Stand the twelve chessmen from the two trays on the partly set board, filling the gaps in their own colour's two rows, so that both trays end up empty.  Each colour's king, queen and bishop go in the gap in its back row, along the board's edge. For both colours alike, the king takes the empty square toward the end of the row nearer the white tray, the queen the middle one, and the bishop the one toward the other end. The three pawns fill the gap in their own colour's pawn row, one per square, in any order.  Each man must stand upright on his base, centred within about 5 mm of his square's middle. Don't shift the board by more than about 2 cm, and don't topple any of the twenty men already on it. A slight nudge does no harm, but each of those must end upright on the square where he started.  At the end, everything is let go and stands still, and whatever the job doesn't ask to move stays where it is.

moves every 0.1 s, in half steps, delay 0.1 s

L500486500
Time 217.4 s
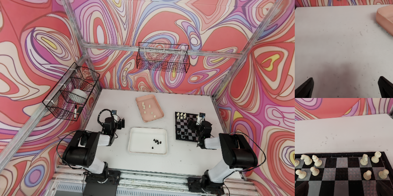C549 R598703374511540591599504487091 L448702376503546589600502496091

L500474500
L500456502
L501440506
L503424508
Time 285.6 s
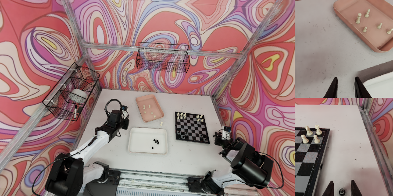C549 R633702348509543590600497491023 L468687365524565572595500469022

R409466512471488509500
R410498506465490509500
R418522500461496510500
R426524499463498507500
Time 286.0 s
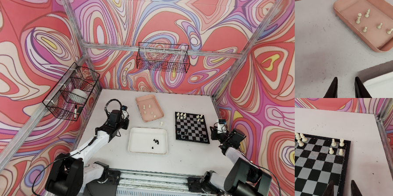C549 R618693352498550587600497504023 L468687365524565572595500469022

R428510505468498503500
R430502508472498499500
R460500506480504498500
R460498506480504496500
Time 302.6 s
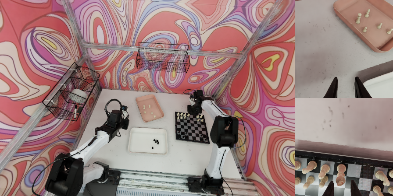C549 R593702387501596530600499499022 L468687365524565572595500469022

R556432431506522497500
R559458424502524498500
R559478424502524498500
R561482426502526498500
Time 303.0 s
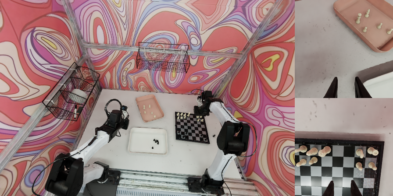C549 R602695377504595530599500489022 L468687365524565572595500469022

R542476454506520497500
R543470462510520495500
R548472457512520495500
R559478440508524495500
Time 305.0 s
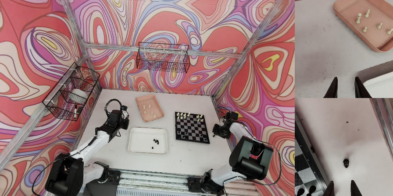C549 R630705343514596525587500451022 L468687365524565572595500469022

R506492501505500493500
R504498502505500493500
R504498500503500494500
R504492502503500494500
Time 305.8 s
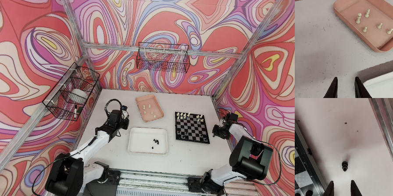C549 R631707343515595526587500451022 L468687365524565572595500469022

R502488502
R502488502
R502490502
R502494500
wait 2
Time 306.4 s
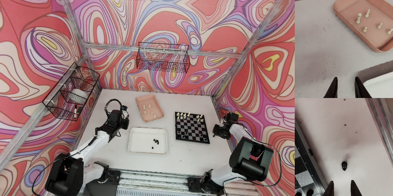C549 R631705343516595527587499451022 L468687365524565572595500469022

hold
R505512506
R511524509
R511536511
R509548507
R506550501
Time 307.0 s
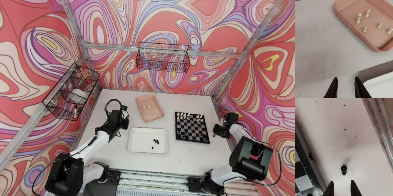C549 R632706345518594529587499451022 L468687365524565572595500469022

R504540500
R506532499
R504534500
R502538496
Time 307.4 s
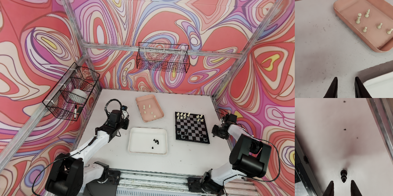C549 R632710346518594529587499451022 L468687365524565572595500469022

R502534496
R502532496
R502530498
R502530496
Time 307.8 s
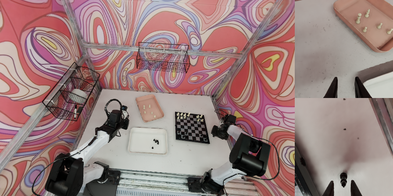C549 R633712346518594529587499451022 L468687365524565572595500469022

R499528494
R499522494
R499520494
R499522494494500505500
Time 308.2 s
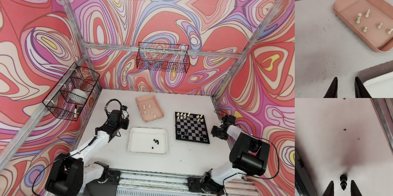C549 R633713346518594529587499451022 L468687365524565572595500469022

R499522494
R499518494
R500510498
hold
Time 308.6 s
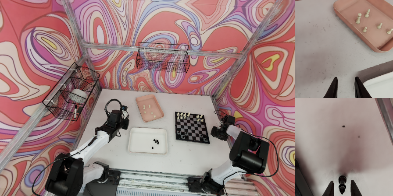C549 R633716345517595527587498451022 L468687365524565572595500469022

hold
hold
hold
R500498500502500500495
R500498500502500500495
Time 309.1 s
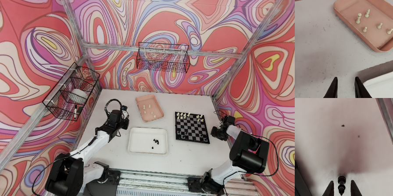C549 R633716345517595527587498451021 L468687365524565572595500469022

R500498500500500500494
R498498500500500500494
R498498500500500500494
R498498500500500500495
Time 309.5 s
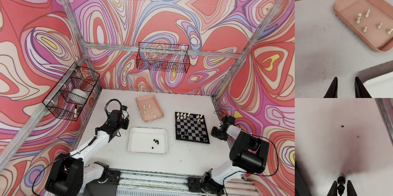C549 R633716345517595527587498451013 L468687365524565572595500469022

R498498500500500500495
R498498500500500500495
R498500500500500500495
R498498500500500500495
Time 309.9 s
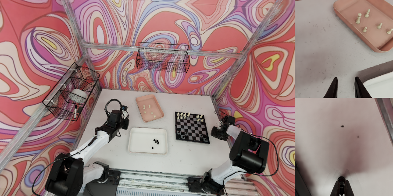C549 R633716345517595527587498451008 L468687365524565572595500469022

R498498500500500500495
R498498500500500500507
R500498498
R500486498
R500472498
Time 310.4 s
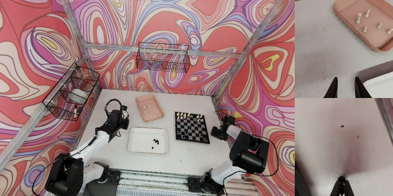C549 R633716345517595527587498451008 L468687365524565572595500469022

R498448498
R500424504
R493396507504496498500
R480382502504492498500
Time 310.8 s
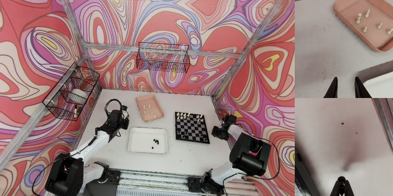C549 R633710344516595526587498451008 L468687365524565572595500469022

R451400488500484500500
R428424483498478500500
R422450477496476502500
R419470475496474502500
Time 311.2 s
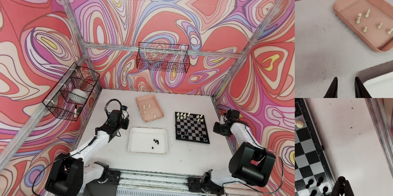C549 R626696344516594530590498457008 L468687365524565572595500469022

R415484474496472502500
R409496472494470503500
R411508474496470502500
R424512477496474500500
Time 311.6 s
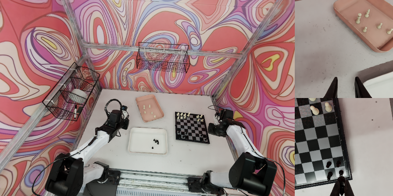C549 R613693341511594531596498471008 L468687365524565572595500469022

R436516480498478500500
R455508488500484500500
R467512493502488500500
R476514498502492500500
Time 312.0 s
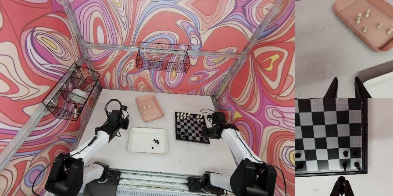C549 R603695338507595530598498483008 L468687365524565572595500469022

R480516500504492500500
R484512503504494500500
R486508505506496499500
R489508509506496499500
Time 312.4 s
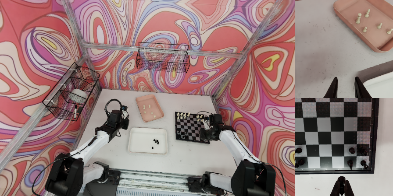C549 R600699336505596529599499486008 L468687365524565572595500469022

R491510509506498499500
R495512509506498499500
R495508509506500499500
R497504508
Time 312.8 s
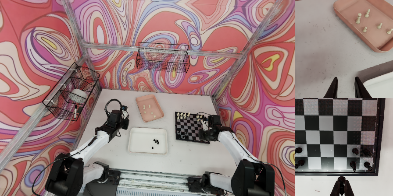C549 R599701336505595530599498488008 L468687365524565572595500469022

R497498510
R499496508
R499498506
R499498506
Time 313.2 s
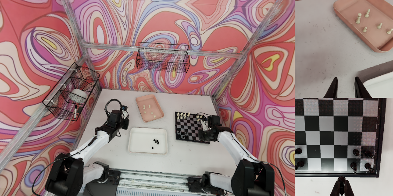C549 R599701336505595530599498488008 L468687365524565572595500469022

R499498506
R498498504
hold
hold
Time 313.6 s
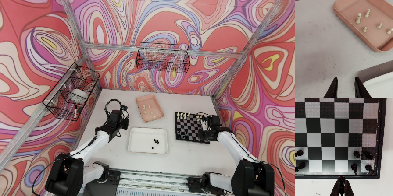C549 R599701337505595532599499488008 L468687365524565572595500469022

hold
hold
R499510506
R497522512
R497520512
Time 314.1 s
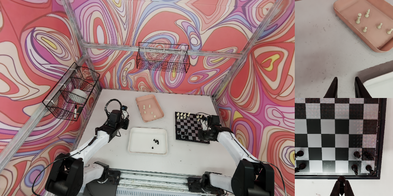C549 R599702337505594532599499488008 L468687365524565572595500469022

R499528508
R501530506
R500532504
R500526504
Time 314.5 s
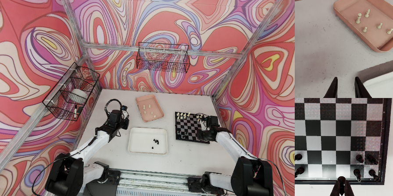C549 R598705338505594533599499488008 L468687365524565572595500469022

R501522506
R500522504
R500524502
R500524502
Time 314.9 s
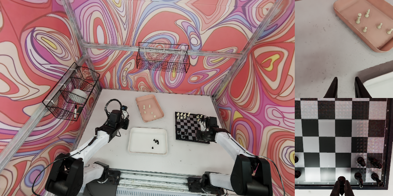C549 R598707339505594533599499488008 L468687365524565572595500469022

R500522502
R500518502
R500514502
R500510502
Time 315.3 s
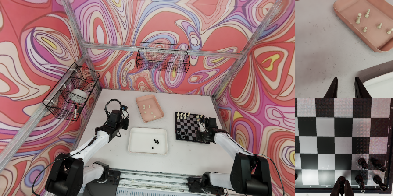C549 R598709339505594533599499488008 L468687365524565572595500469022

R500510500
R500510498
R500510498
R500508498
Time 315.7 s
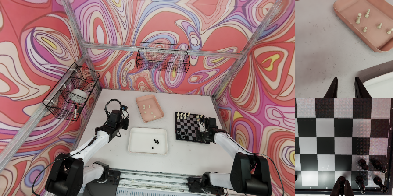C549 R598710339505594533599499488008 L468687365524565572595500469022

R500504500
hold
hold
hold
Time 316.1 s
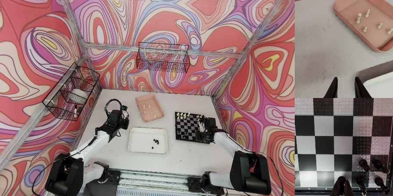C549 R598711339505595532599499488008 L468687365524565572595500469022

hold
R500498500500498500514
R500498500500498500511
R500500500500498500506
hold
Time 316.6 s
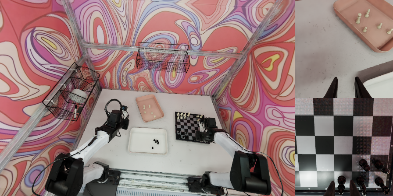C549 R598711339505595532599499488020 L468687365524565572595500469022

hold
hold
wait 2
R502486500
R502472500
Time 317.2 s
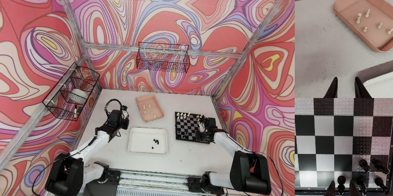C549 R598711339505595532599499488019 L468687365524565572595500469022

R498444500
R492418503502498500500
R468416497504488500500
R440430483500480500500
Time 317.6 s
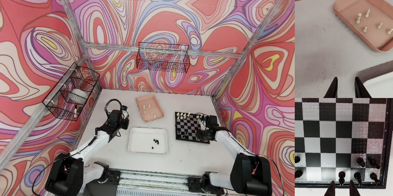C549 R598704340505594533599499489019 L468687365524565572595500469022

R431454472496476500500
R427470471494476501500
R425478473498476500500
R424480479500476500500
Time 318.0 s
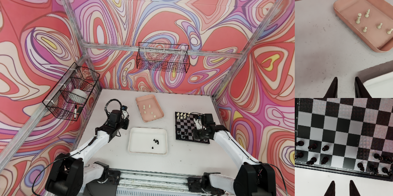C549 R586698337499595532600499505019 L468687365524565572595500469022

R424482481502476500500
R424486481500476500500
R428488481502478500500
R426486483502478500500
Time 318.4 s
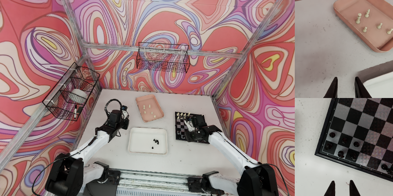C549 R573697334493595531597499524019 L468687365524565572595500469022

R424486485502478500500
R427486489502478500500
R423488489502478500500
R423490489502476500500
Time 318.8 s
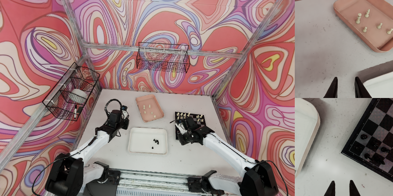C549 R560697331488595529592499540019 L468687365524565572595500469022

R423490491502478500500
R421488493504476502500
R417486496504476502500
R419486495504476502500
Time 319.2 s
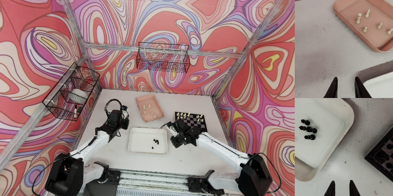C549 R547697327484595525584499555019 L468687365524565572595500469022

R415486498506476503500
R413488496506474503500
R415488496504474504500
R415496496504474504500
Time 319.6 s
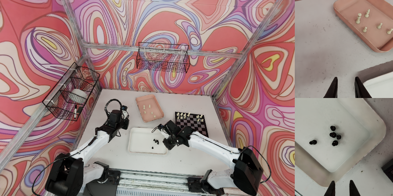C549 R534697325481596523574499567019 L468687365524565572595500469022

R421502497504474504500
R429506495504476504500
R446500499505482506500
R456502502505488506500
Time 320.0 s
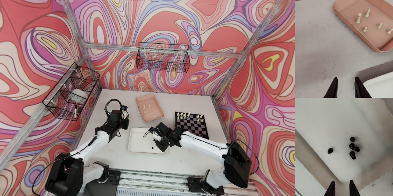C549 R524700323479596520565498576019 L468687365524565572595500469022

R462506504505490508500
R466510503503492506500
R470510503503492506500
R474510500501494506500
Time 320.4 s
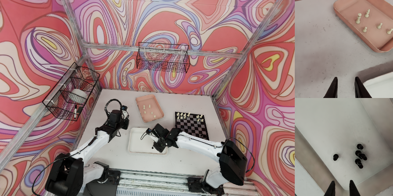C549 R520702323478595520561497579019 L468687365524565572595500469022

R478504500501496506500
R484508497
R486510497
R490516497500496502500
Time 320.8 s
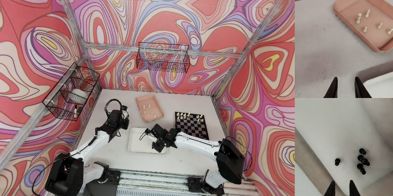C549 R518703324476595521560498580019 L468687365524565572595500469022

R491518495
R495516492
R497512492
R499508492
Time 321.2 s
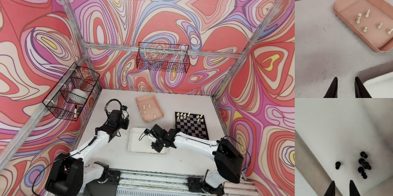C549 R517704324475595521559498580019 L468687365524565572595500469022

R499508492
R499508492
R499506492
R500504496
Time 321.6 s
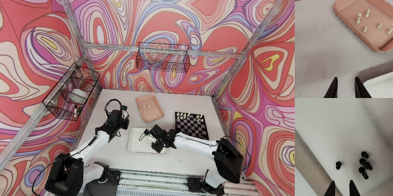C549 R517705324475595521559498581019 L468687365524565572595500469022

hold
hold
hold
R492514501
R482526502
